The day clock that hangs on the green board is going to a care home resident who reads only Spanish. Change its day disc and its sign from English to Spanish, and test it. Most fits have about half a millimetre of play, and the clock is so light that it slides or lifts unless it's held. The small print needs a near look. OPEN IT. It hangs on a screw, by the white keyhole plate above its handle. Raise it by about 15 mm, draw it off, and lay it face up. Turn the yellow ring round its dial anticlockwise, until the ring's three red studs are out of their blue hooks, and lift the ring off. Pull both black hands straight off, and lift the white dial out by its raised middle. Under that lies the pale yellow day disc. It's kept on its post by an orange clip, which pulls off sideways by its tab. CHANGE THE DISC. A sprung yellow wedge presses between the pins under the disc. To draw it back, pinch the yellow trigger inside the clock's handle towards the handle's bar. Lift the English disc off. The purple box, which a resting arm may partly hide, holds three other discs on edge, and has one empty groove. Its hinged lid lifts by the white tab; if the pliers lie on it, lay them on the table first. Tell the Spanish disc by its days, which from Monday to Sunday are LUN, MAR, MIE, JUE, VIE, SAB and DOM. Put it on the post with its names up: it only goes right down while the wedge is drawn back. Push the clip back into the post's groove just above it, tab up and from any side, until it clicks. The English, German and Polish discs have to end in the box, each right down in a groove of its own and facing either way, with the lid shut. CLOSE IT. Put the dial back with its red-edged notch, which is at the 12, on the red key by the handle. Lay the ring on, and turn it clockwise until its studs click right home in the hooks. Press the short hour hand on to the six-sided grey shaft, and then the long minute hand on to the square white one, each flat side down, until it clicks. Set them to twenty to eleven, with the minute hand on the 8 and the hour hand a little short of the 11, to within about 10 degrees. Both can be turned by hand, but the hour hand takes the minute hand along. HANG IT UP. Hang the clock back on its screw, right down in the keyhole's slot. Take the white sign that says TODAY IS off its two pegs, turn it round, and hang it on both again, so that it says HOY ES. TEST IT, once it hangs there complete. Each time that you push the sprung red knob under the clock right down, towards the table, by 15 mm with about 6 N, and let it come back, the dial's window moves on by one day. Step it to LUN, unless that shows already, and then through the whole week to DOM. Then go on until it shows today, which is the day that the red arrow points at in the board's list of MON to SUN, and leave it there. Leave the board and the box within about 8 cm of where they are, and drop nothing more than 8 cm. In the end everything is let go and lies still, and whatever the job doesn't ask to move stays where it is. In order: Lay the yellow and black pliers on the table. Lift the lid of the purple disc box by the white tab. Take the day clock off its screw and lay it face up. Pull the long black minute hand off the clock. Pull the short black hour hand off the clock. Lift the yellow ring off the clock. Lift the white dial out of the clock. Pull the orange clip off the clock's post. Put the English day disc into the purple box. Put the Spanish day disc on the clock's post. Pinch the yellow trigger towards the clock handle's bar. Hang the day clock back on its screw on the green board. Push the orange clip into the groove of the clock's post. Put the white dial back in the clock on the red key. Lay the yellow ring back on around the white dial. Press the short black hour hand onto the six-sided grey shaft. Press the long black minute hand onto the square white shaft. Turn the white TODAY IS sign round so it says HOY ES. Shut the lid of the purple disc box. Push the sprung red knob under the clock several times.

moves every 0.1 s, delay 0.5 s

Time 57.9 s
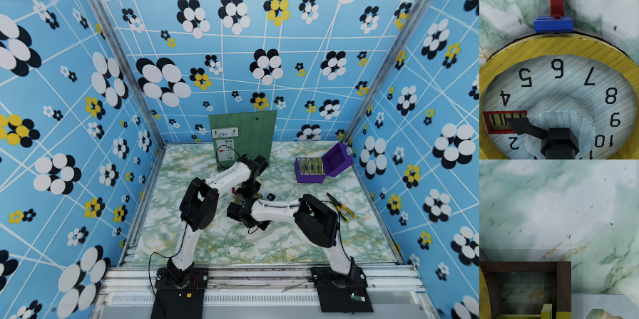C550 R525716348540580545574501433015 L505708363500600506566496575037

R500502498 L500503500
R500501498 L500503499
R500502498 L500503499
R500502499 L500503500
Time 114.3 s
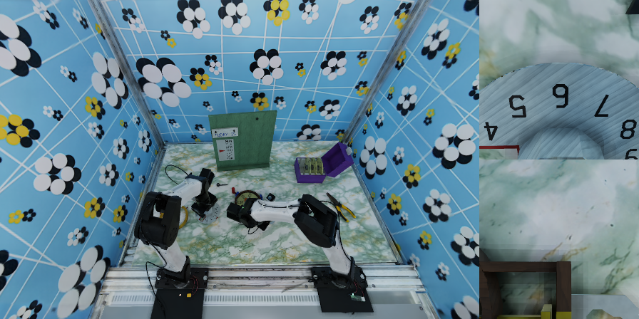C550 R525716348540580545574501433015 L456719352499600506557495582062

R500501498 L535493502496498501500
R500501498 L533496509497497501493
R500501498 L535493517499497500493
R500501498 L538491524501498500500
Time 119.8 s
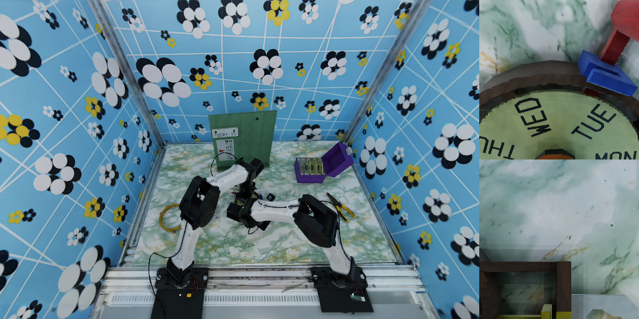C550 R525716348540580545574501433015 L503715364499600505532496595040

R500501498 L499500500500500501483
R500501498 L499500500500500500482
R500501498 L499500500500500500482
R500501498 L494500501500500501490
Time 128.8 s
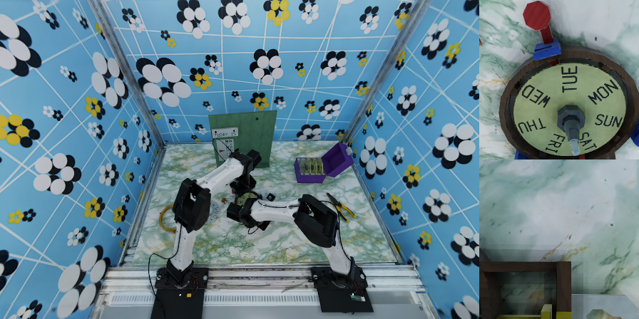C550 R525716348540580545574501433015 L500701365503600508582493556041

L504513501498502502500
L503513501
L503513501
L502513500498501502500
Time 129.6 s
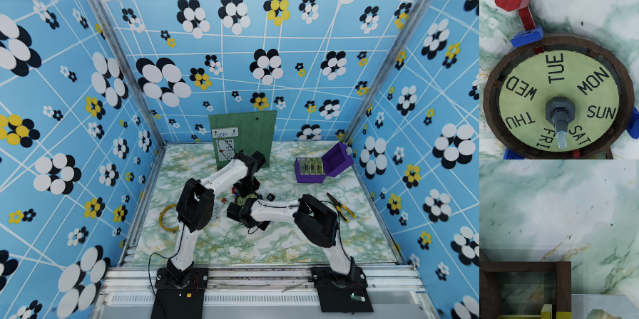C550 R525716348540580545574501433015 L504702364503600508584493553041

hold
hold
L501510501
L502518501500501500500
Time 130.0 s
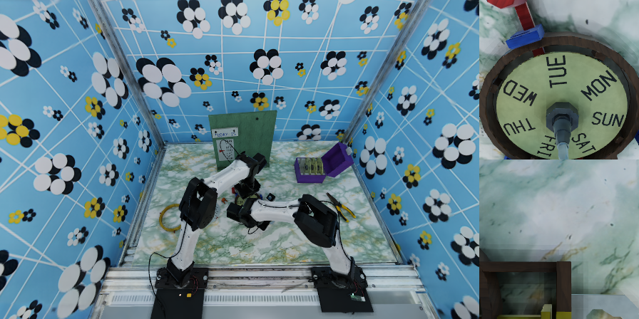C550 R525716348540580545574501433015 L504705363501600505585496552041

L501524499
L500526497
L500520497
L500516498
L499514498
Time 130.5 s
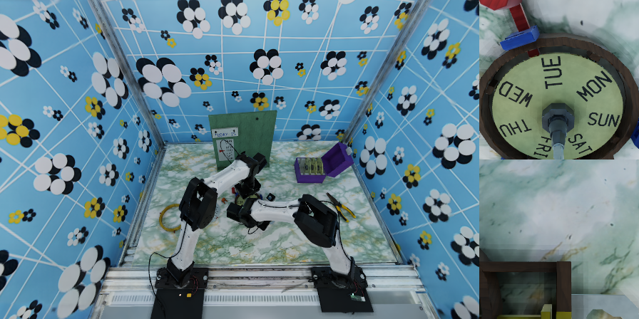C550 R525716348540580545574501433015 L505706364502600506585495552041

L498515497
L498515496
L498515496
L497515496
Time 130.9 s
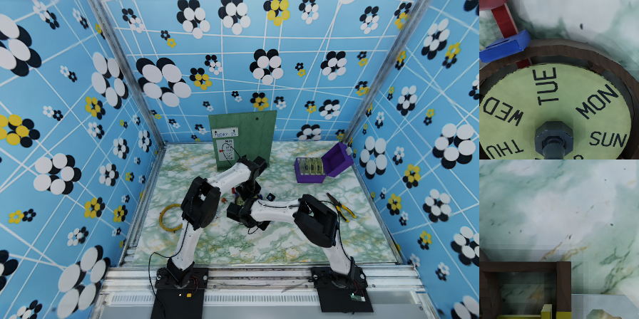C550 R525716348540580545574501433015 L506711364502600506586495552041

L497512496
L497510496
L497507496
L497507495
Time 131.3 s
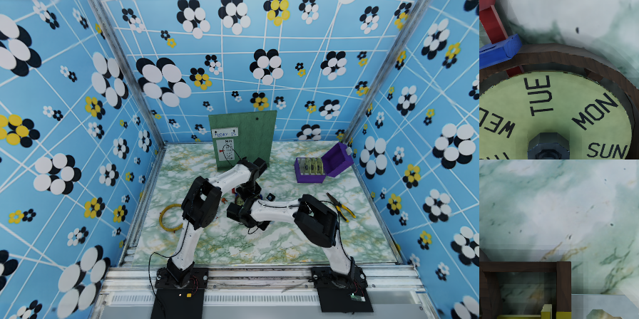C550 R525716348540580545574501433015 L506714365502600507586494552041

L496507495
L496507495
L497505495
L498503497
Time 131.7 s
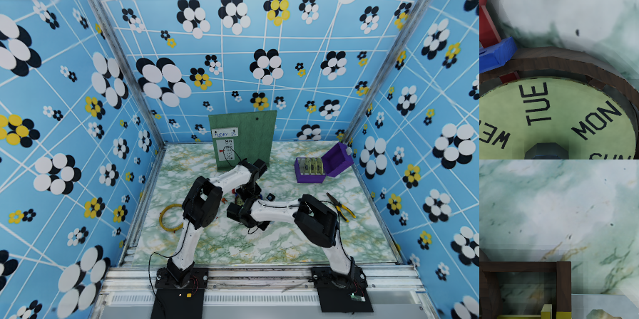C550 R525716348540580545574501433015 L506716365503600507586494551041

L499501499
hold
L499500500500500500460
L499500500500500500460
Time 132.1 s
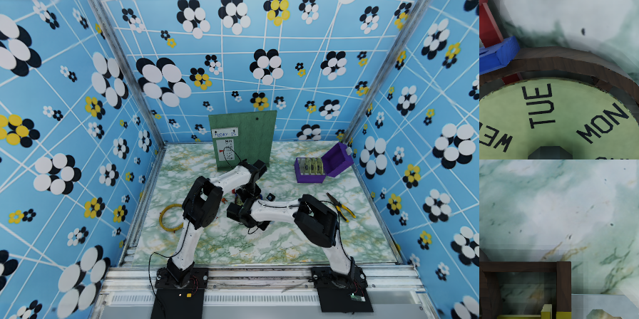C550 R525716348540580545574501433015 L506717364502600506586495551041

L500500500500500500476
L500500500500500500476
L500500500500500500476
L500492500
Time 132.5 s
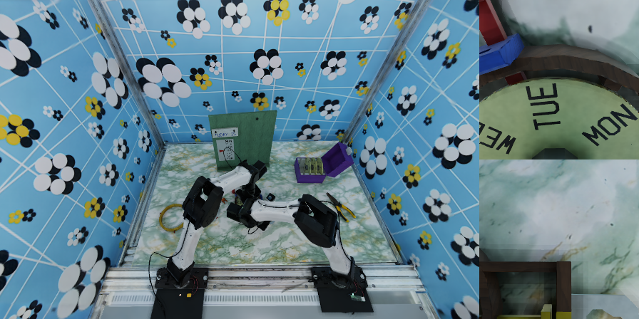C550 R525716348540580545574501433015 L506718364502600505586496551033

L500484500
L500477500
L500470500
L499466500
L499464500
L499462500
L499460499
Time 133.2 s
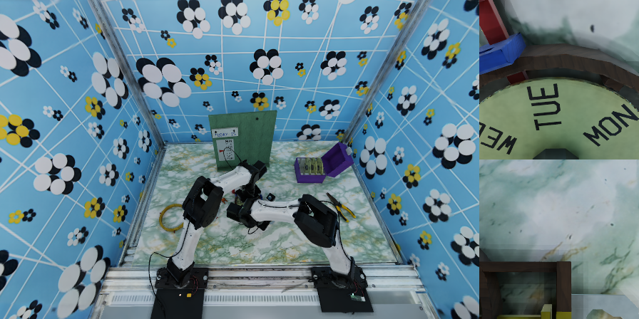C550 R525716348540580545574501433015 L505717364501600505586496551026

L499467499
L499473499
L499478499
L500480500503500498490
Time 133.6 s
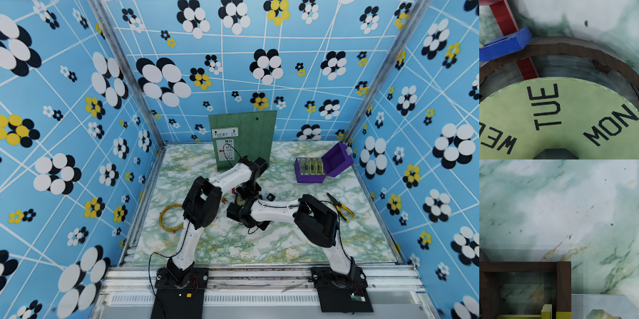C550 R525716348540580545574501433015 L505712364500600504586498551026

L501480501503500497490
L501480501503500497490
L501481501503500497490
L501485502503500498490
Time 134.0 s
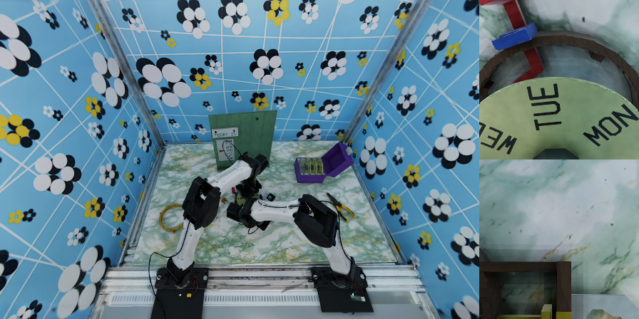C550 R525716348540580545574501433015 L505708364499600503586499551026

L501493501
hold
L500503500
L500503500
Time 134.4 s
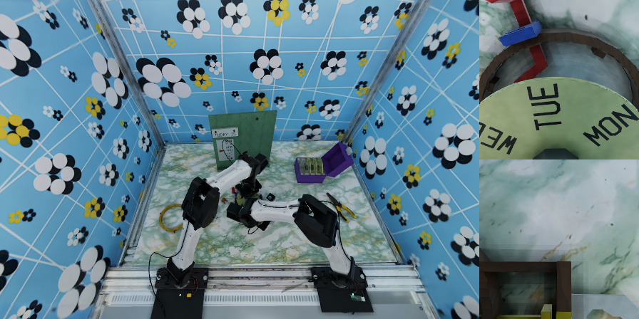C550 R525716348540580545574501433015 L505705363500600504586498551026

L500503500
L500503500
L500503500
L500503500
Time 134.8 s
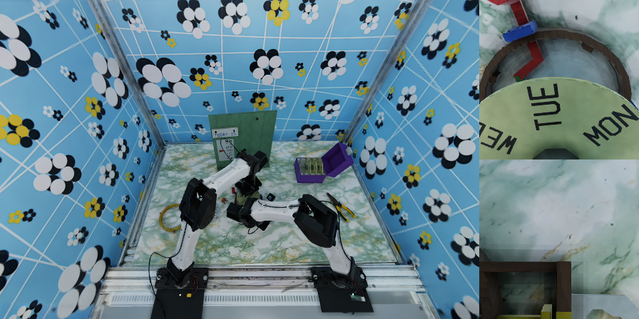C550 R525716348540580545574501433015 L505702364502600506586495551026

L500503500
L500503500
L499503500
L499503500
L499503500
L499503500
L500503500
L500503500
L500502500
R500501499499500500507 L498501502
L497499504
R500501499499500500514 L496497506
R499501500499500500508 L496496507
R499500501499500500525 L495494508
R500498502500500499519 L494493509
R500497503501500499512 L493493509
R499496504 L493493509
R499496504 L494493508
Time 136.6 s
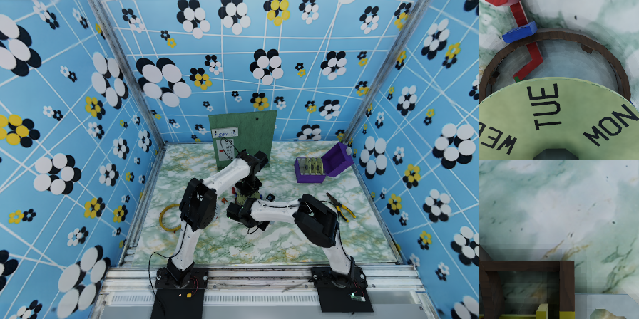C550 R525717348539580544574501433023 L506702364502600506586495551026

R499497504 L495493507500501499490
R494484498 L496493506500502498490
R490471491502498500500 L498492505501502497490
R488460486502498500500 L499491505501502497490
